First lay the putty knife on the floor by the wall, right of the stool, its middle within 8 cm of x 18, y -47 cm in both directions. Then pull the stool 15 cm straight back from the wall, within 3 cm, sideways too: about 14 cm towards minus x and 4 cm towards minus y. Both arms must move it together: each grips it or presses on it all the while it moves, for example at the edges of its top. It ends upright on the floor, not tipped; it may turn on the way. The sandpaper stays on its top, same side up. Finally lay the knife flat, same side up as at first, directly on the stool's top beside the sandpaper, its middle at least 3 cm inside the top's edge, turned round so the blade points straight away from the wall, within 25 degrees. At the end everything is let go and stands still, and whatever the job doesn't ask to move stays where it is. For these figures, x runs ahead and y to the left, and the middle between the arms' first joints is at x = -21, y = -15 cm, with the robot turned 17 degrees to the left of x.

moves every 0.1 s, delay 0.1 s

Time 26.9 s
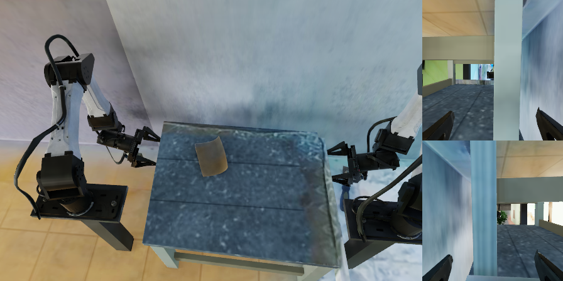C556 R581728375406531510489500401091 L440727390594530484516500599092

R498497504 L504498501498498497500
R499498502 L503499501
L502499501
hold
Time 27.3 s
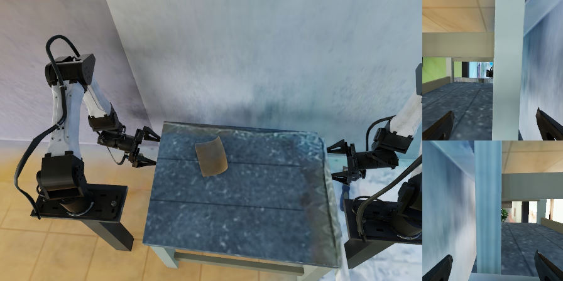C556 R580727376405529511489500401091 L441727390595528485515502599092

hold
hold
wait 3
R486505502 L511505506
R472509506 L522509512
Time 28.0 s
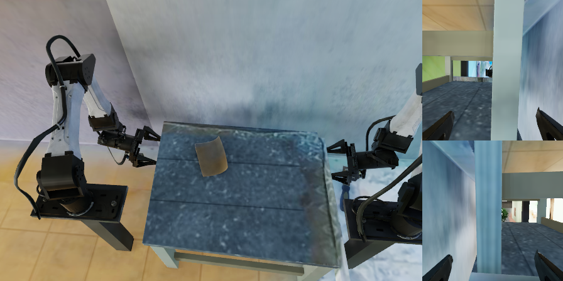C556 R580727377405529511489501401091 L442727391595527486515501599092

R466507503497500501500 L526507511
R465503497490502504500 L529506504493499500500
R467504497488504504500 L529508500492498500500
R473504497488504504500 L525507493490497500500
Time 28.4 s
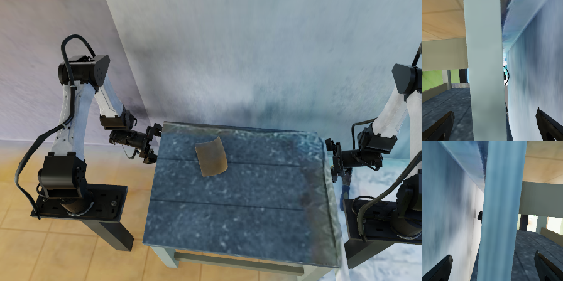C556 R572731380406531510492510401091 L449730396595529485517494598092

R479503494486504504500 L518505487487497500500
R489501492488504504470 L507503487487497500470
R495499492490503503470 L502501491490497500470
R498498493494502502485 L500500494494498500486
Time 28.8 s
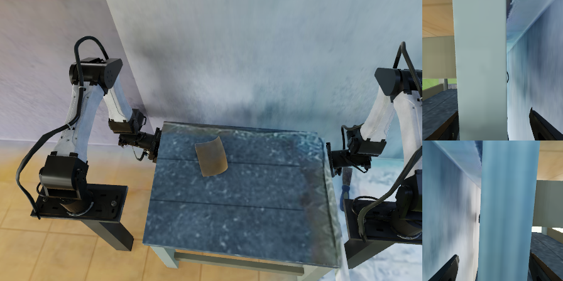C556 R564733382405530511490504401069 L457732395595528485516498599069

R499498495497501501500 L499499494496499500500
R499498495 L499499494497500500500
R499498495 L499499494
R499498497499500501460 L499499496498500500460
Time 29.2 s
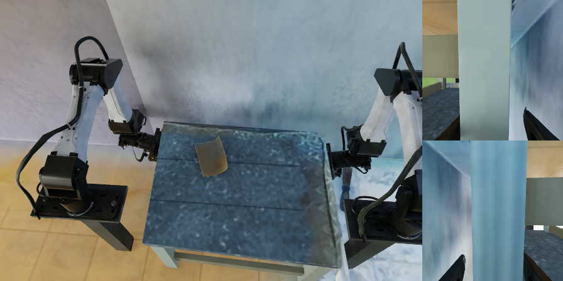C556 R564733381405530511489501401062 L457732395595528486515500599062

R499498499500500501460 L500499497499500500460
R500498500500500500460 L500499503502500499460
R500498499500500500460 L500499504502500500460
R500498499500500500460 L500499504502500500460
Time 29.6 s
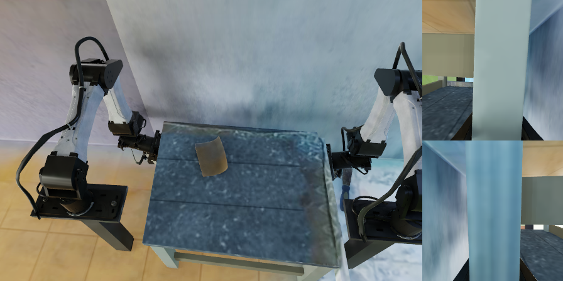C556 R564733380405530511488500401041 L456732393595528485515504599041

L500499504
R498495490 L499496495
R497492481 L498493486
R496489473 L497490477
R495487464 L496487470
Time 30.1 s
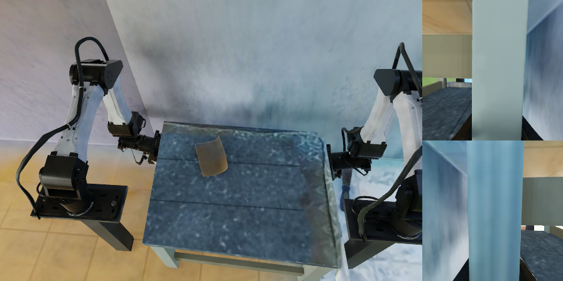C556 R564733380406530513487502401041 L456732393595528486514501599041

R495488461498498502490 L495489467
R494493459496498502490 L495493465497501500490
R494496456495498502490 L495497462495501501490
R494498452494498502490 L495498459495501501490
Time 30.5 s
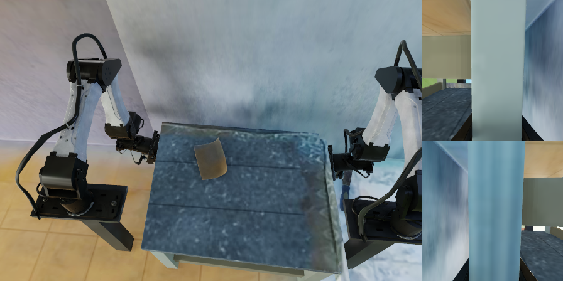C556 R564730378406530515487506401041 L456729390595528488514496599041

R493499449493498502490 L494500456494501501490
R493500446493498501490 L494501452493501501490
R493501443492497501490 L494502450492502501490
R492502440491497502490 L493503447491502502490
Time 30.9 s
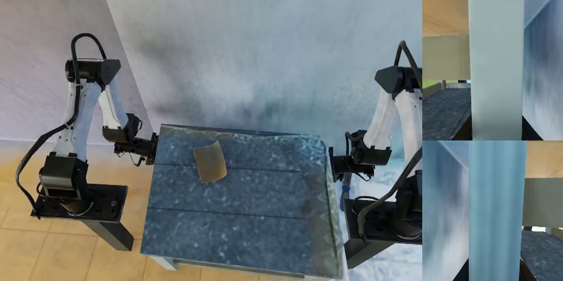C556 R563728376406530516486508401041 L456728388596527489513493599041

R492503439491497502490 L493503446491502502490
R492502440492497502490 L493503446491502501490
R492501440491497501490 L493502447491502501490
R492501441492497501490 L494501447492501500490
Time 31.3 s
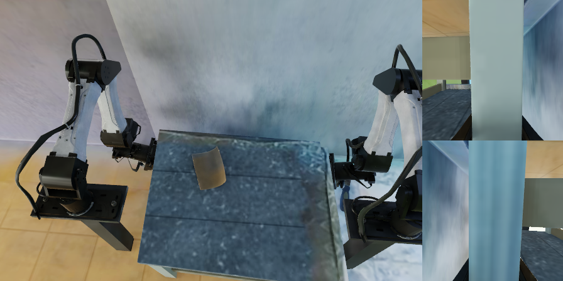C556 R563729369406529516486508401041 L455728382595529489514493599041

R492501440491497501490 L494501445491501500490
R492501438491497501490 L493502443490502501490
R492501436491496501490 L493502442490502501490
R500500500500500500490 L500500500500500500490
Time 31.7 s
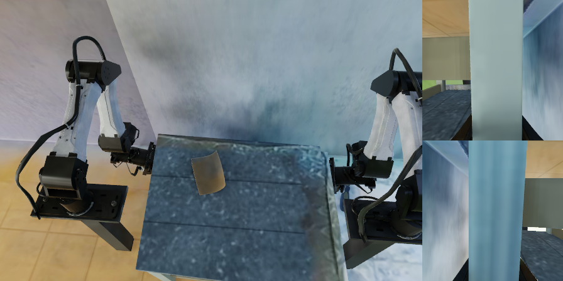C556 R562729366406529516486508401041 L454728378595529490512493599041

R500500500 L500500500
R501500502
R500497499 L499497498
R500496498 L500496497
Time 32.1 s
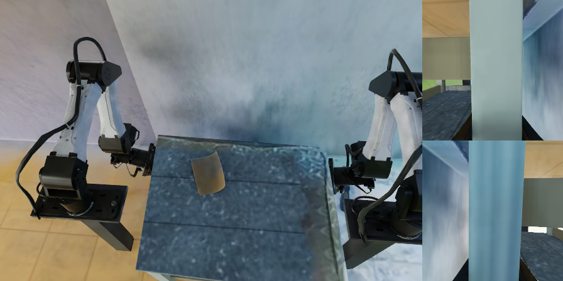C556 R562730366406531516485506401041 L454730378595530490512495599041

R500496498 L500496497
R500498491495497504490 L501498493494502498490
R499499483487495506490 L502499490486504498490
R498496476483496507490 L501497481481503497490
R496491466480498508490 L499491471477501495490
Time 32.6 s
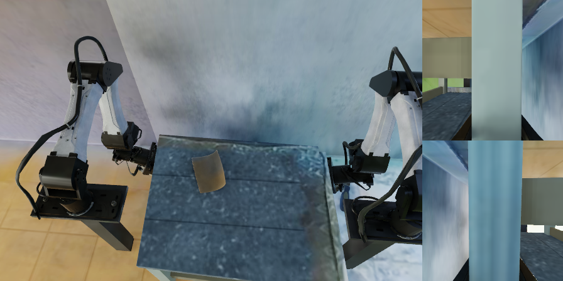C556 R562733367406533511489501401041 L454732379593534485516500599041

R494488458478500509490 L498488462475499496490
R493487452475501509490 L497488456473497496490
R492487448476502509490 L497488451473496496490
R492488444477503509490 L496488447474495497490
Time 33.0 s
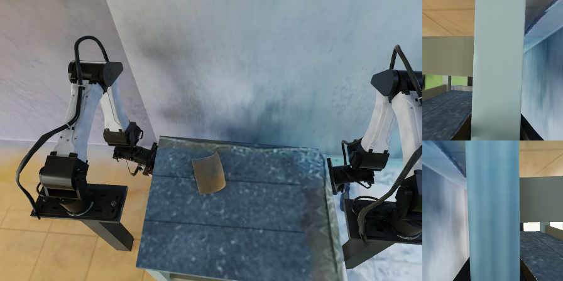C556 R562733365406533507492498400041 L454732378592533480520503598041

R491488438476504509490 L495488441474495497490
R490488431476503509490 L495488433473495497490
R490488429476503508490 L495489432473495497490
R490488428476503507490 L494488431473495497490
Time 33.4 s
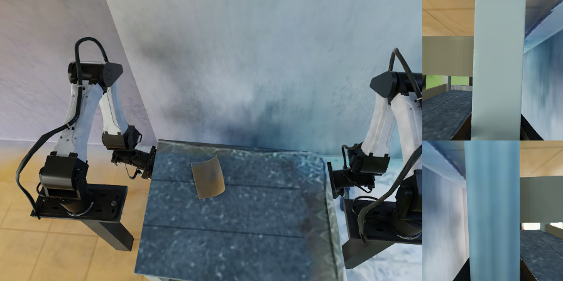C556 R561733361405531507492498400041 L454732374593533481519503598041

R490488427475503507490 L494488431473496497490
R491488428475502506490 L494488430474496498490
R491488427475502505490 L494488429474496499490
R491488425475502505490 L494488426473497499490
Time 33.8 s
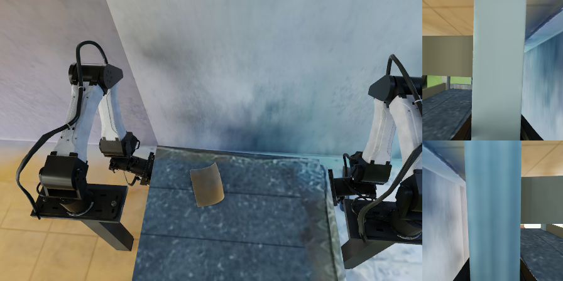C556 R561733355405529508491499400041 L453732368593531482518502598041

R491488424475501504490 L494489427473497500490
R491488425474501504490 L494488428474497500490
R491488432474501503490 L494488434473497501490
R492488437474501502490 L495488440473498502490
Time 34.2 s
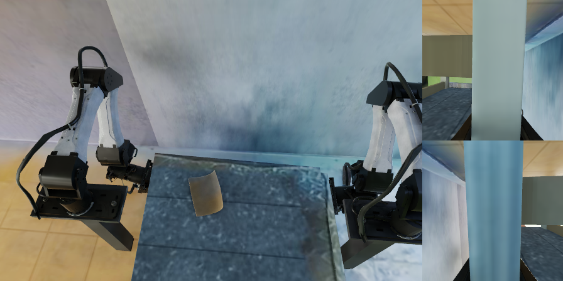C556 R560733348404527509490499400040 L452732361594529483517502598041

R494489451480501501490 L497489454480498501490
R495490461486500501490 L498490463485498500490
R496491466489500501490 L498491468488497500490
R496492470492500501490 L499492472490498499490
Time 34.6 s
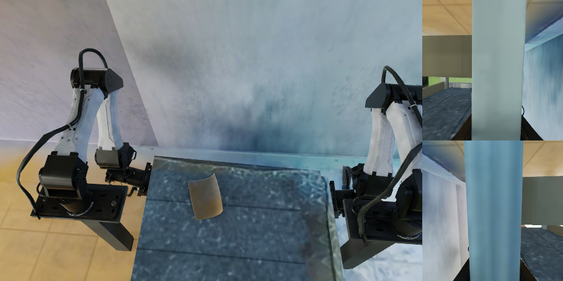C556 R560733346404528510490499401040 L452732360594529484517501599041

R496493473494500501490 L499493475491498499490
R497493476495500501490 L499493478493499498490
R497494478497500500490 L500494480495499498490
R497495480499499500490 L500495483497499498490
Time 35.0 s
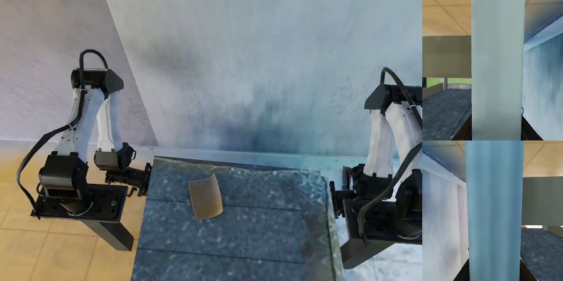C556 R560733346405528511488500401041 L452732360594529485515500599041

R498495483500499500490 L500495485498500497490
R498496484 L500495486498500497490
R498496484 L500495486498500497490
R498496484 L500495486498500497490
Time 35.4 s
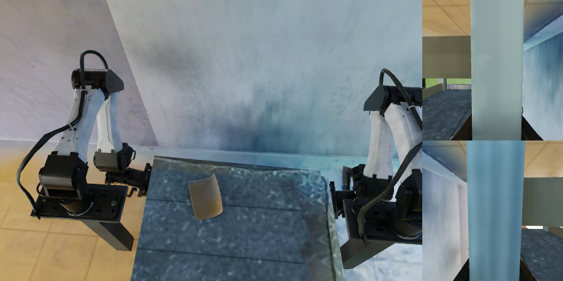C556 R560733346405528512488501401041 L452732359595529486515499599041

R498496484 L501495486498501498490
R498496484 L500495486498501498490
R498496484 L500495486498501498490
R498496484 L500495486498501498490
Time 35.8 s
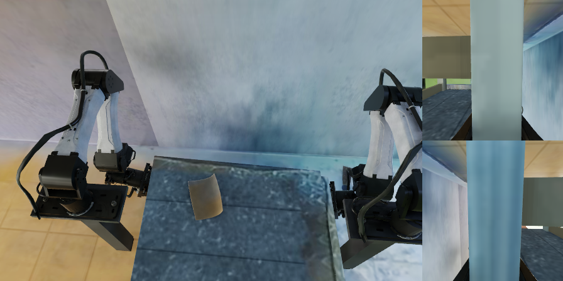C556 R560733346405528512488501401041 L452732359595529486514499599041

R498496484 L500495486498501498490
R498496484 L500495486498501498490
R498496484 L500495487498501498490
R498496484 L500496486498501498490
R498496484 L500496486498501498490
R498496484 L500495486498501498490
R498496484 L500495486498501498490
R498496484500499501540 L500496486498501498540
R498496484500499501540 L500496486498501498540
R498496485500499501540 L500496488497500498540
R500499498502499500515 L500502502499500501514
R501500504502500499509 L500504507500499502509
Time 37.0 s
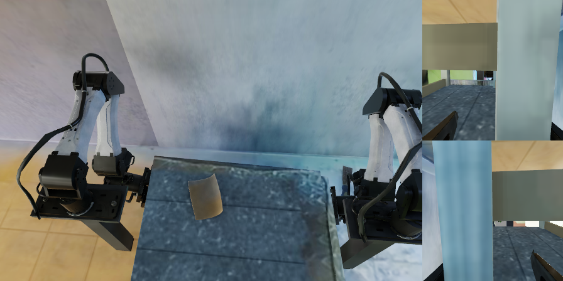C556 R559732341404527510489500401086 L452730354596525485516500599086

R501500505 L500504508
R501500504 L500504507
R501500504 L500504506
R501500503 L500504506
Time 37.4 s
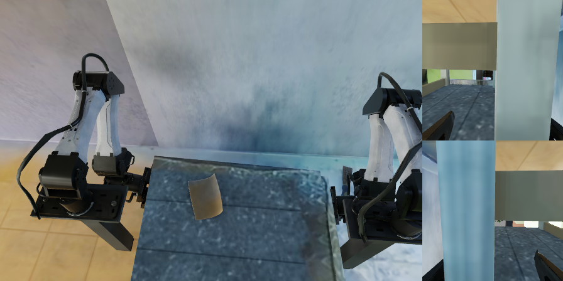C556 R559732341404527511489501401091 L452730355596525485515501599091

R512497502 L489499506
R522493501 L478494506
R534491505510499498500 L468488513509501500500
R539496503520495495500 L462489514518503500500
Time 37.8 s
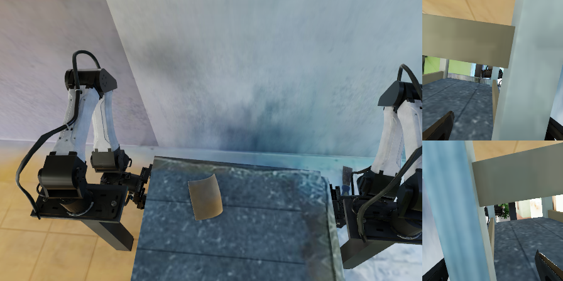C556 R562728340404524511485482403092 L448729354596524484512517598092

R542503505528490488500 L460491513522506500500
R543511507531487482500 L458493512523507501500
R540518510529484478500 L471498509521507502500
R536521509525484477500 L483502504517507503500
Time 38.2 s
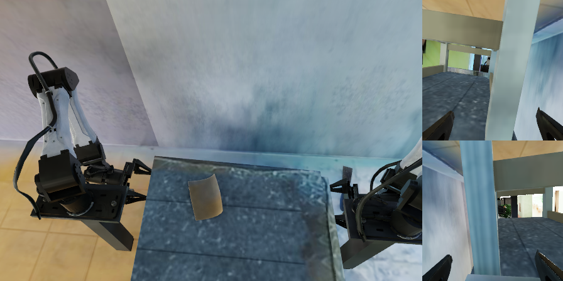C556 R574725341405527515484497401092 L437724357597523488510511599092

R529522508520484477500 L493501500511506502500
R526523510518485477500 L496499500506504501500
R522520509515486478500 L497498502504503501500
R519518507512486480500 L498498503503502501500
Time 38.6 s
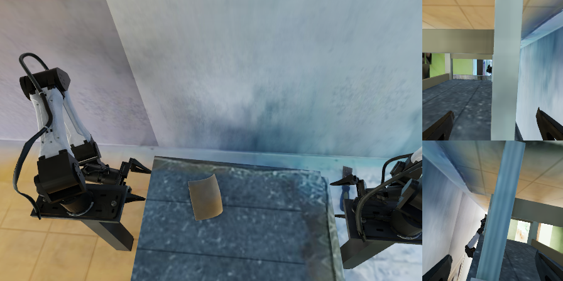C556 R583731346412546513498523403092 L434725357596526485515502599092

R517517506510485480500 L498498503503501501500
R517518507510485479500 L499499502
R518518508510485479500
R518518508509484480500
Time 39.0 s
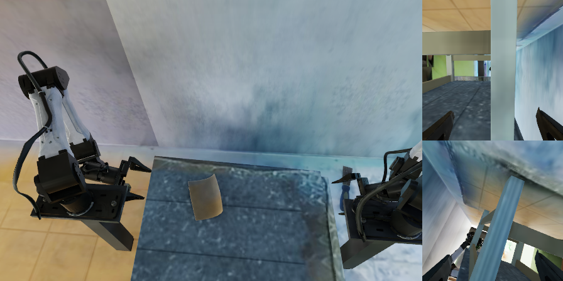C556 R588736350422561510516535408092 L434725358595527485516499599092

R519518509509484480500
R520518510509483479500
R521517511509482478500
R522517511508482478500
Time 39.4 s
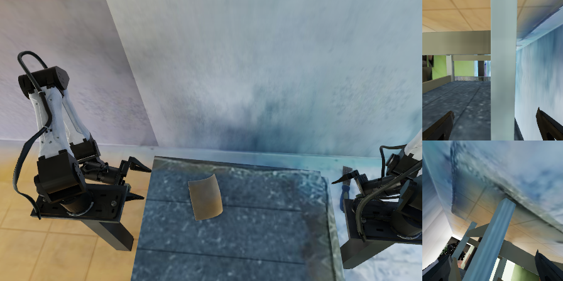C556 R592742352433574506536540415092 L434725358595527485516499599092

R523518511507482478500
R524518512507481478500
R524518515507480478500
R526519518507480477500
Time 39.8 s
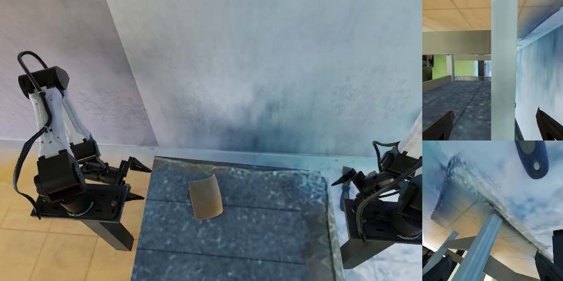C556 R596746354447585502556537426092 L434725358595527485516500599092

R527519519506480477500
R528520520506480477500
R527521518505479477500
R526521516503480478500
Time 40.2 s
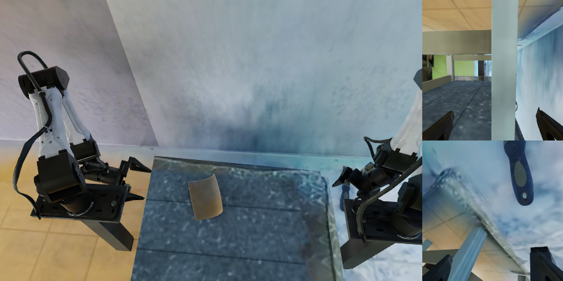C556 R600750357461592499573530439092 L434725358595527485516499599092

R520517509501485483500
R518516506500486485500
R517515506500487485500
R516515508500487486500
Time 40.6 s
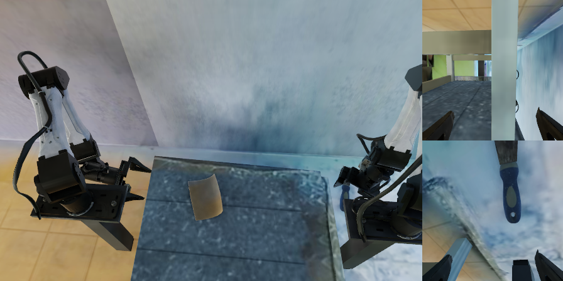C556 R605755361477597497587519454092 L434725358595527485516499599092

R515513507500489487500
R514513507500490488500
R513513506499490489500
R513512507499490489500
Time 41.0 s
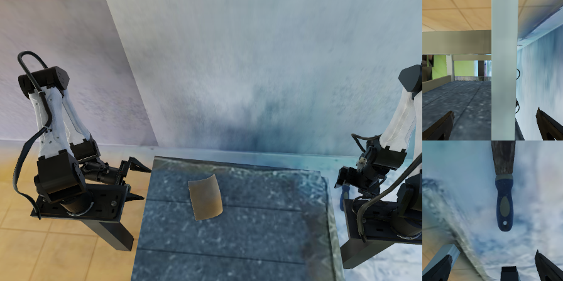C556 R607757362486599496592512462092 L434725358595527485516499599092

R514512507499491489500
R511510504499493491500
R509508501499495493500
R507506501499496495500
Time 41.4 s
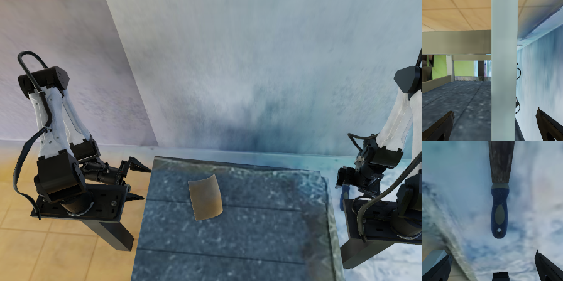C556 R610759364493600496595506468092 L434725358595527485516499599092

R506506502499497496500
R505506502499498496500
R505506502499498496500
R504504501499498497500
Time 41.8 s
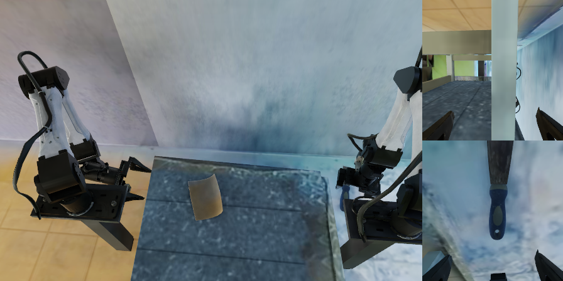C556 R610760365495600495595504470092 L434725358595527485516499599092

R503503499
R502502500
hold
hold
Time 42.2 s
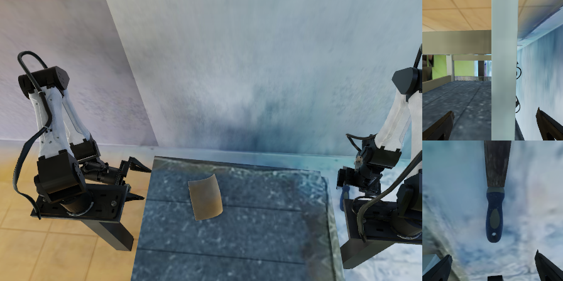C556 R611761365497600495596501472092 L434725358595527485516499599092

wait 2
R501514502500502500500
R503529505499503499500
R503536504498504499500
R502537502499503499500
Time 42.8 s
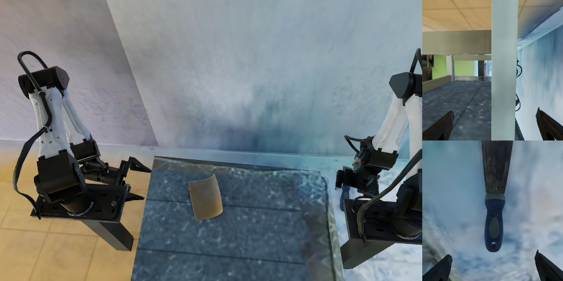C556 R612767366498600494596501472092 L434725358595527485516500599092

R502537502500503499500
R501528500
R500519499
R500508502500502500469
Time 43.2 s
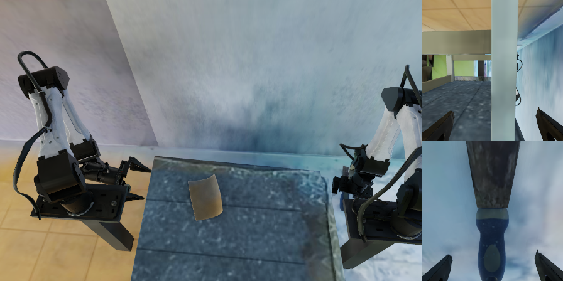C556 R612779366498600493596500471092 L434725358595527485516500599092

R500503503501502500469
R500500503501502500485
hold
hold
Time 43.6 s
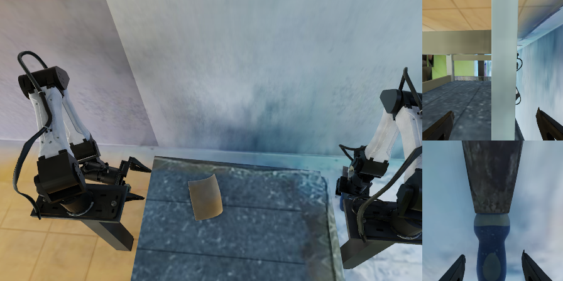C556 R612780366498600493596500470061 L434725358595527485516499599092

hold
R500500500500501500460
R500500500500501500460
R500500500500501500460
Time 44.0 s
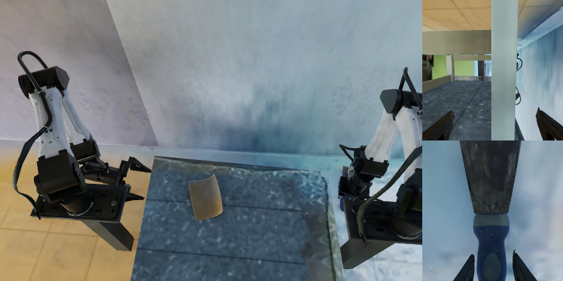C556 R612780366498600493595500469037 L434725358595527485516499599092

R500500500500500500468
R500500500500500500468
R500500500500500500468
R500485500
R500470500
R501447504
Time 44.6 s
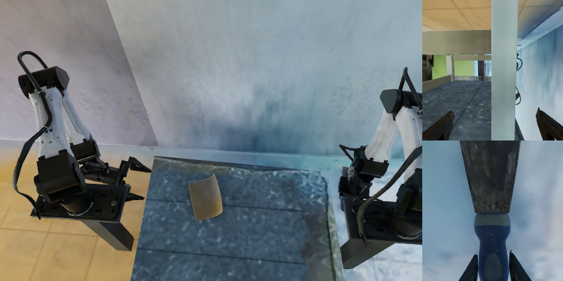C556 R612779364498600492595500469033 L434725358595527485516499599092

R504430514503500499490
R505446521505500499490
R505470520506500499490
R502489508
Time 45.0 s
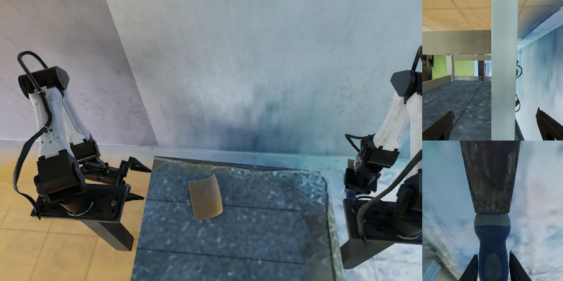C556 R612763366498600493595500469033 L434725358595527485516499599092

R500493499
R501493503
R501493504
R501494506
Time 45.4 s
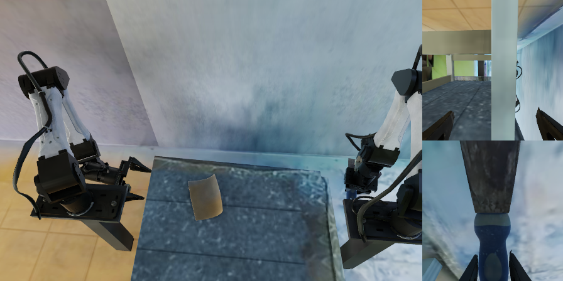C556 R612762365498600492595500469033 L434725358595527485516499599092

R502495508
R502496508
R502498505
hold
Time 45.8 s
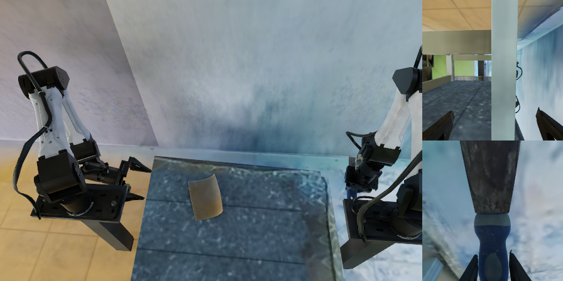C556 R613761367498600494595500469033 L434725358595527485516499599092

hold
hold
R499490499499495499490
R499479499499491499490
R499462500500484500490
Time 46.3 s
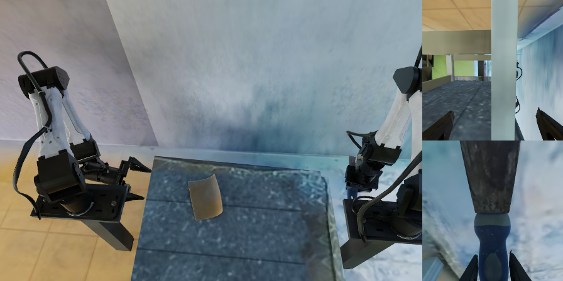C556 R612759366498600494595500470033 L434725358595527485516499599092

R498452502500478500490
R497446501500473500490
R496446501500471500490
R495446500500470500490
